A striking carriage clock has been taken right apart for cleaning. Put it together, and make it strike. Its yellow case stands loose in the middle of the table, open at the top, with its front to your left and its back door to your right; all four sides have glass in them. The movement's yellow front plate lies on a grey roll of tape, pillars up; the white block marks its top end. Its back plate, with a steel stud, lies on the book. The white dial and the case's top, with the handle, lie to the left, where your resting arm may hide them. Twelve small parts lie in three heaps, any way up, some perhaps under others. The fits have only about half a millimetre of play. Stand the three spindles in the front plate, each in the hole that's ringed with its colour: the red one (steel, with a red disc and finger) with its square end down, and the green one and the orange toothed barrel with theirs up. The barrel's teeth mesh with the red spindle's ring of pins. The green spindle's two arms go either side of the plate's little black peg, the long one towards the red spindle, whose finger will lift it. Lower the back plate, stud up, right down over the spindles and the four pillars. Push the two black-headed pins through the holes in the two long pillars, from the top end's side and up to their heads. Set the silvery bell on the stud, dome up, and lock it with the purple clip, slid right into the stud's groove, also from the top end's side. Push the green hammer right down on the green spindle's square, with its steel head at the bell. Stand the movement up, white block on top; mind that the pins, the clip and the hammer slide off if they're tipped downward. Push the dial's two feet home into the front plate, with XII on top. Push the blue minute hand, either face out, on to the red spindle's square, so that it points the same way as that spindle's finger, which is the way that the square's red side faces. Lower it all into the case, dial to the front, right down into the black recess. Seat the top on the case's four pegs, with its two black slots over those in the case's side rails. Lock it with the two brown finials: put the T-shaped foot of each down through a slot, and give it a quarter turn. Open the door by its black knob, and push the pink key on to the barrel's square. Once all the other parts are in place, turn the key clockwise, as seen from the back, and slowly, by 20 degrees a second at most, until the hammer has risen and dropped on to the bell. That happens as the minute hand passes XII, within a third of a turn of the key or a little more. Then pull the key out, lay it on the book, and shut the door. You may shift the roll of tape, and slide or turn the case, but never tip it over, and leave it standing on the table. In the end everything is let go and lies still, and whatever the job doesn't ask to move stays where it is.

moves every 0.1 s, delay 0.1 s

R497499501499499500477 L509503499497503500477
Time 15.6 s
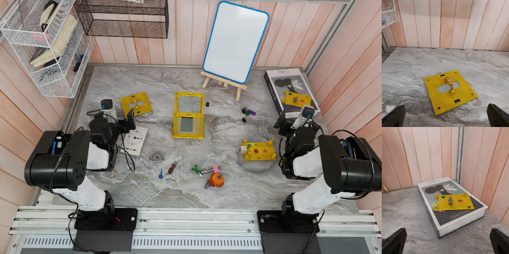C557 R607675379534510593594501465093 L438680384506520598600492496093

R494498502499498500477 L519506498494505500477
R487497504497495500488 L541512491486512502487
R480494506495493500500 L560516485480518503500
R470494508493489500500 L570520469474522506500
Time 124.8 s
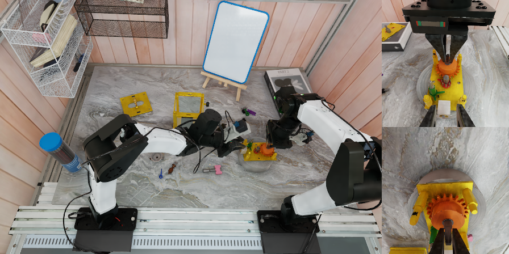C557 R578685349490600499498499400007 L553678347591541510511500401023

R500507500
R500507500
R500507500
R500507500
R500507500
R500507500
R500507500
R500507500
R500507500
R500507500
R500507500
R500507500
R500507500499502500494
R501508501499505500494
R502509502499508500494
R502507501499510500494
R502504500499510500494
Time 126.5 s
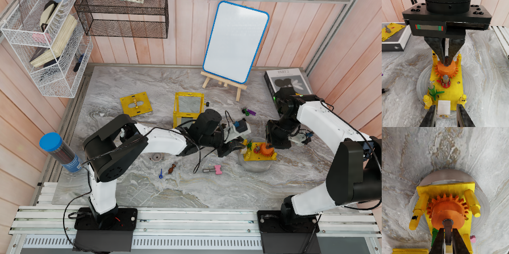C557 R578687349490600501495500400007 L553678347591541510511500401023

R501504498499503500494
R500504497499497500494
R500504497499492500494
R499504497499489500494
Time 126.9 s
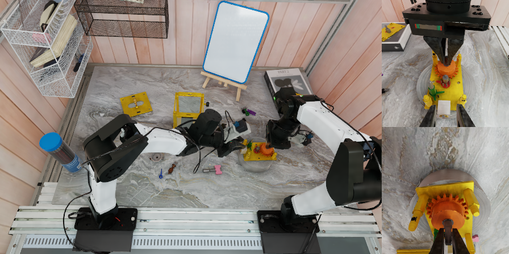C557 R578687349490600501492500400007 L553678347591541510511500401023

R499504497499487500494
R499504497499486500494
R499504498499489500494
R499504499499492499494
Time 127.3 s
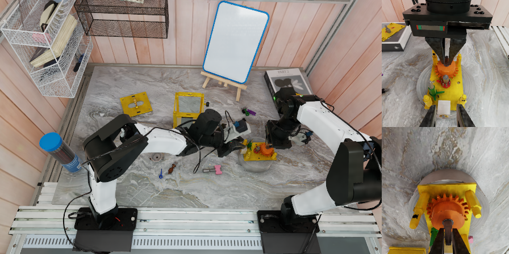C557 R578686349490599501501501400007 L553678347591541510511500401023

R500504500498499500494
R501504500498504500494
R501504500498506500494
R501504500498507500494
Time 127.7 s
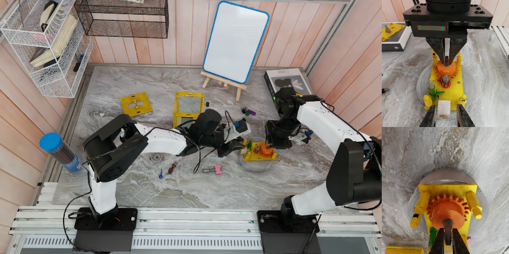C557 R578686349490599501503501400007 L553678347591541510511500401023

R501504499498505500494
R501504499498503500494
R501504499
R500504499
